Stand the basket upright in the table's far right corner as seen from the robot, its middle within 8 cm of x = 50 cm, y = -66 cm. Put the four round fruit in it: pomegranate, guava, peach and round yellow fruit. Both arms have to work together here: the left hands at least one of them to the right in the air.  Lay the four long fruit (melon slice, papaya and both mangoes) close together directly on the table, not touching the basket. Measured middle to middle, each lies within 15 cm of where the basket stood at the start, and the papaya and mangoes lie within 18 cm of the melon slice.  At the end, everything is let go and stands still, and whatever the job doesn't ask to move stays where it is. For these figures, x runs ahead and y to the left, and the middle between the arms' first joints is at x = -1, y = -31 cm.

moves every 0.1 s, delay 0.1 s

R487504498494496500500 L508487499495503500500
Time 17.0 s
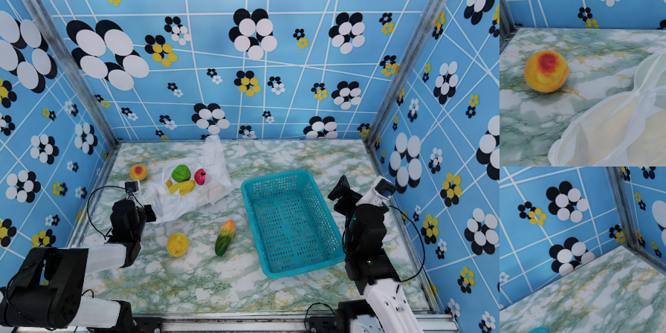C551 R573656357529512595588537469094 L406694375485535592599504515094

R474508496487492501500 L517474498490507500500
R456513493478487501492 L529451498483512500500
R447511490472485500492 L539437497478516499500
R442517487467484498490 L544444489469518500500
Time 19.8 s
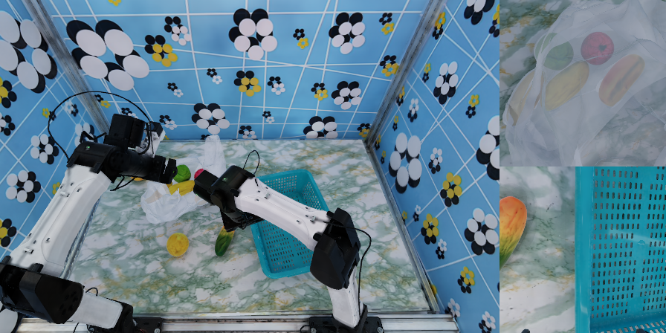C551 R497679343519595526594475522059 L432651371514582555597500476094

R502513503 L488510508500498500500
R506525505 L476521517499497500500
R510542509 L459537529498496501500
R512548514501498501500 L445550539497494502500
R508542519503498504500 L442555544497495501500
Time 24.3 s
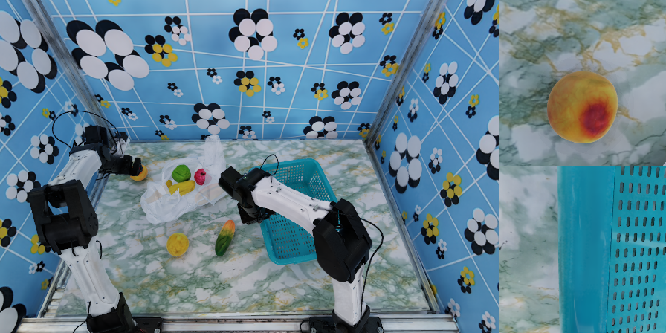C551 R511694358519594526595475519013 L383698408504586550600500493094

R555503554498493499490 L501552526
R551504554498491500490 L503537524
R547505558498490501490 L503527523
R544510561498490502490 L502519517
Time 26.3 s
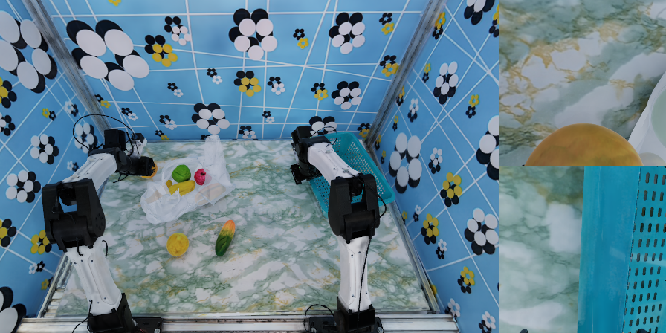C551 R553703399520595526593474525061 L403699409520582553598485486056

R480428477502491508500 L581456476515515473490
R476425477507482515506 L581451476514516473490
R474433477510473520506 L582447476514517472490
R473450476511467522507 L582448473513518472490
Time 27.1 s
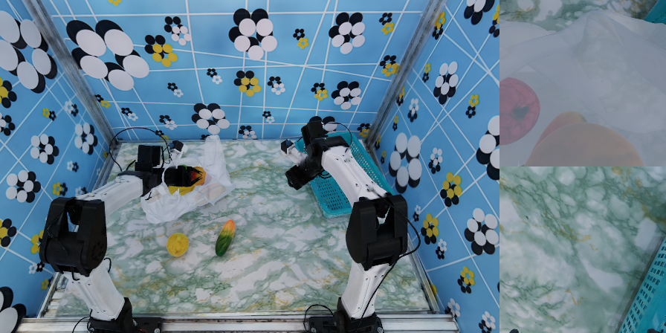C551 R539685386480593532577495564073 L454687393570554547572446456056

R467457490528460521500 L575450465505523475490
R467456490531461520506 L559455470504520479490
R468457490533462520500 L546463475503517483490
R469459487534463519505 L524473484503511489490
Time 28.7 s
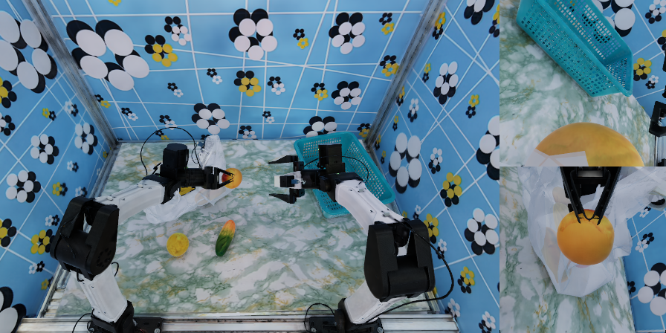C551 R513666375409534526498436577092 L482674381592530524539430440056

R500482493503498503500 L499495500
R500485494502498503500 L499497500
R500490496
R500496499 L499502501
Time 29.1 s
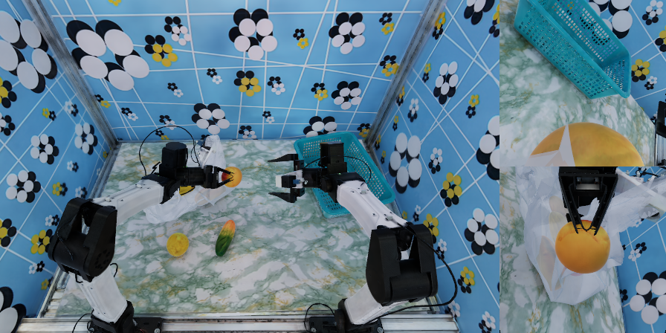C551 R512662373408530525498433574092 L482672381592529525538431438056

L499502501
L499502501
L499502501
L499503501
L499503500
L499503500
L499503500
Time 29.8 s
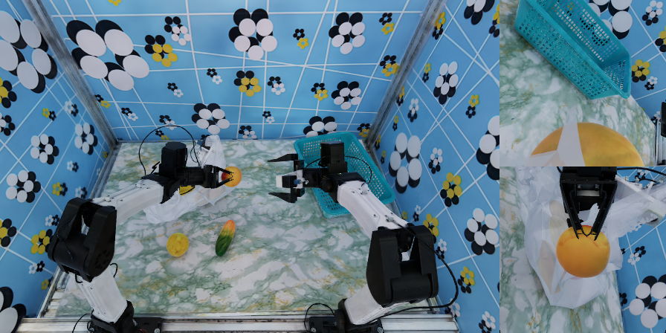C551 R512661372408530524498433574092 L482672381592529525538431438056

L500503500
L500502500
hold
R500502501
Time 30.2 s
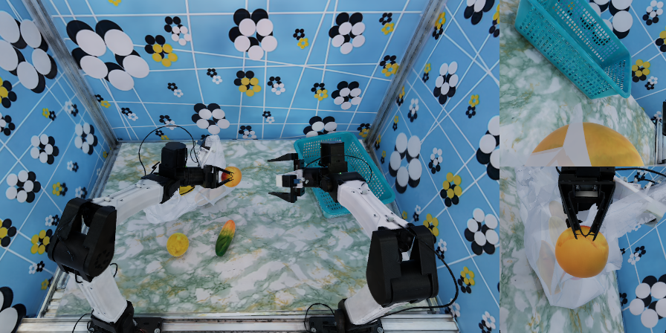C551 R512661373408529524498433574092 L482672381592530525538431439056

R501502501
R501502501
R486506508
R471510515
R452515525
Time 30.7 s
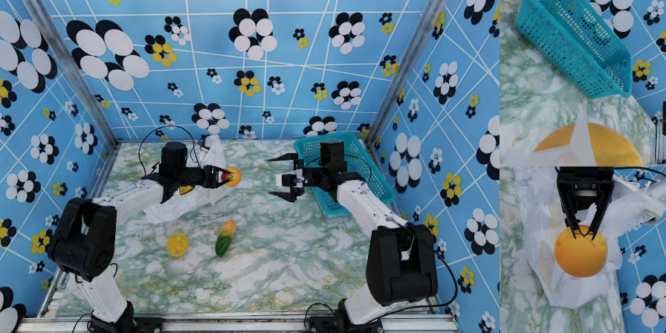C551 R511662373407530524498434575092 L482672381592530525539431439056

R439516530502502499500
R439513531504504499500
R444510530505505500500
R454506527506506501500
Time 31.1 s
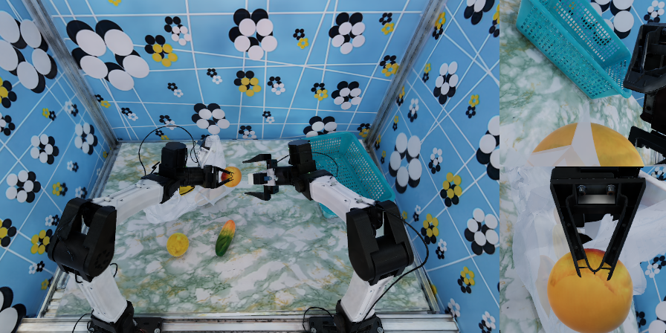C551 R491670379407532519494437577092 L482672381592530525539431439056

R460504524506506501500
R468502520505506501500
R473500518505505502500
R484497514505504502460
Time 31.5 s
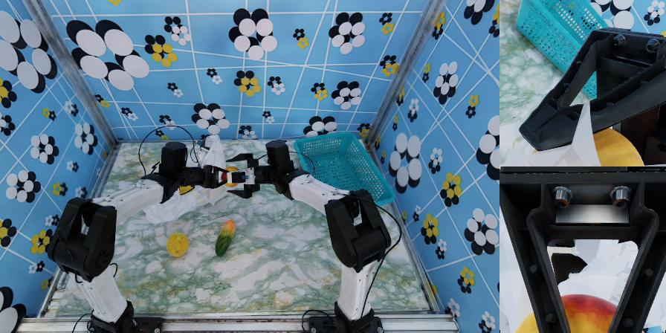C551 R478674383408532521495436577092 L482672381592530525539431439056

R492495511505504502460
R497494508504503501460
R498491508506503501460 L501502498
R501492504506503501460 L501502498
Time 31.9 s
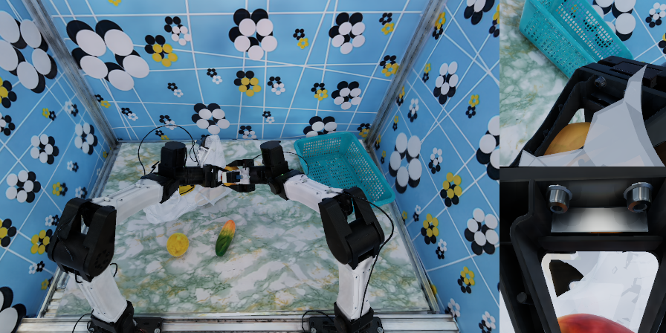C551 R475675385408532521496437578054 L482672382592530526540432439056

R503494499506503501460 L501502498
R503494499505503502490 L501501498499501499534
R503494499505502501490 L500501498499501499534
R503494499505502501490 L500501499499501499528
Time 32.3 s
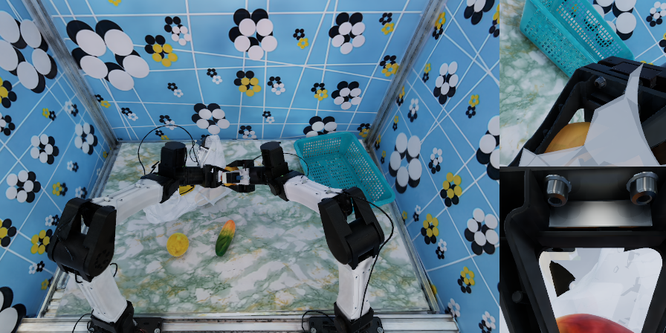C551 R475676385408532523497436577054 L482672382592530526540432438075

R503492498504501501490
R519489494504502500490 L486497495
R536486491503503499490 L472493492
R559487496501511495490 L452495479501497504500
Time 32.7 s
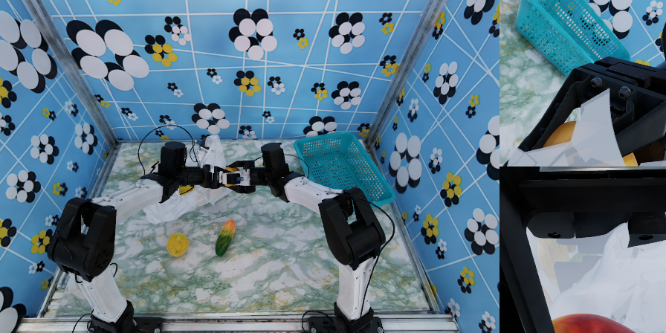C551 R477676384408532524498436577054 L481672381592529525538431439089

R577490505500518491490 L439495469504495508500
R585501509496523486490 L441507453506493518500
R586512511492526482490 L448522445507492525500
R586521511489527479490 L451539440506492533500
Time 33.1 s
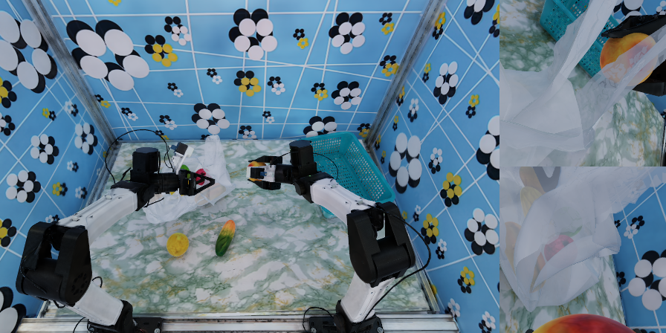C551 R501670387417538542509435576054 L463669372588535533548437439089

R588525509487527478490 L449549441504492538500
R590524508486526477490 L445552443503493542500
R590518509486525477490 L441554443501494545500
R589510511486524477490 L440554442498497546500
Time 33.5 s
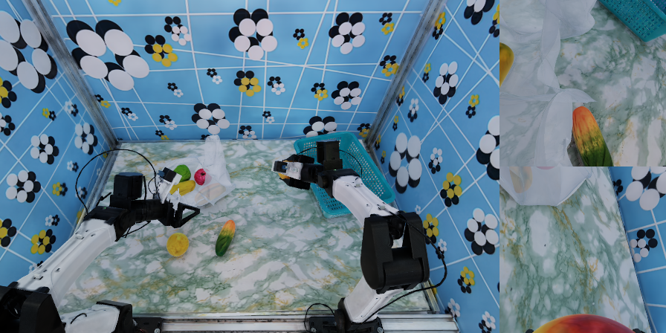C551 R529677392442558557520443580054 L450677353571557542568460439089

R589511510485523477490 L440554442496500546500
R589518509482522477490 L448548450494501540500
R590528506478521477490 L456541457493502535500
R590530503475520478490 L470530472493502524500
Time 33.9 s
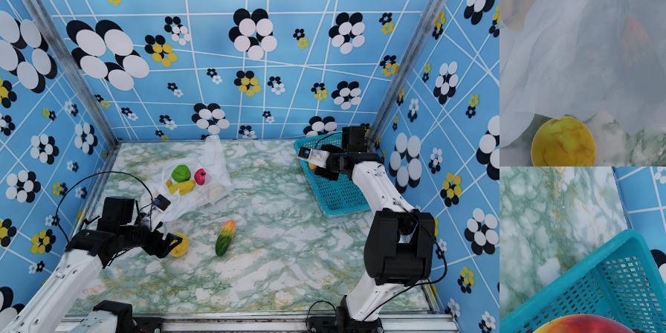C551 R558676399471573562531446578054 L436687338545577544579489439089

R589526502474519479490 L479521483494501516500
R582532500475516481490 L487516489495501511500
R575541498475514483490 L490513491496500508500
R551561493479509488490 L492512492496500506500
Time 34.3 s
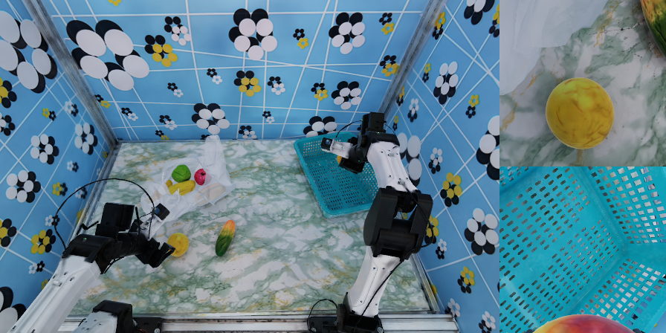C551 R585681405499586550539454580054 L432691334535584542579497439089

R530574492484504492490 L493511493496500505500
R513577492489500495490 L495508494497500504500
R507574498494499496490 L497505496498500503500
R505561502498498497490 L498503498
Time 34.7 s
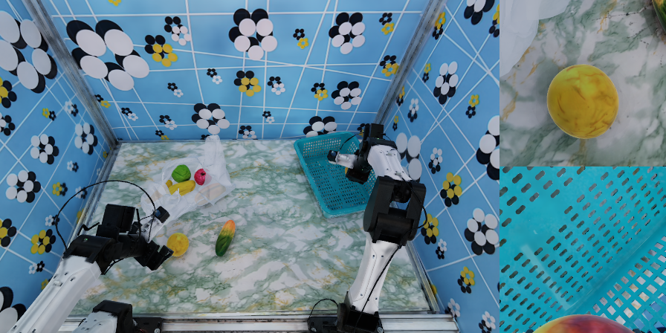C551 R596701404508593536543464583054 L430693332532586540579499439089

R504549503500498497490 L499502499
R503529502500498498490
R502516502
R502510499
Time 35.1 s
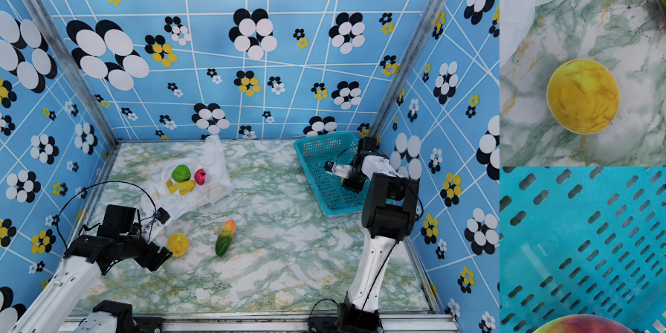C551 R596714405509593537542463583054 L430694332531587539579500439089

R501511496497498499490
R500511495497498499490
R500512494496498499490
R500511494496498499490
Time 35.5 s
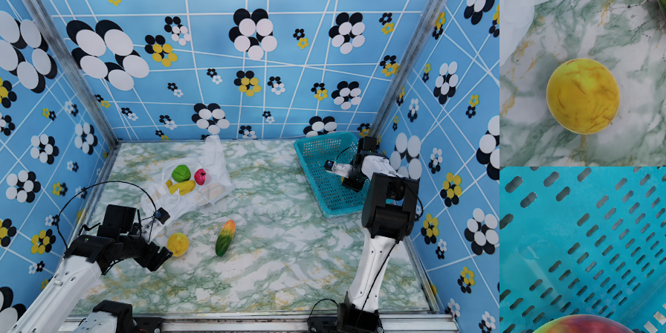C551 R597714406510592538542462582054 L430694332531587539579500439089

R500510494497499499490
R499507495
R499503496
R500501498
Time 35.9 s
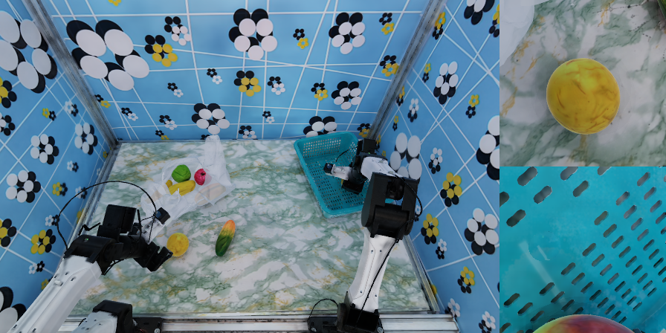C551 R597716405510593536541463584054 L430694332531587539579500439089

R500501498
R500501498
R499501498
R499501498
R499501498
R500501498
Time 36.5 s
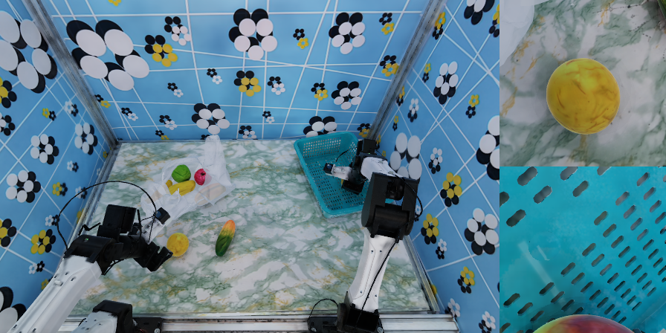C551 R597716405510593536540463584054 L430694332531587539579500439089

R500501498
hold
R499501498
R499501498499500501530 L505510506
R499501498499500501530 L509521511
R499501497498500501525 L515535519
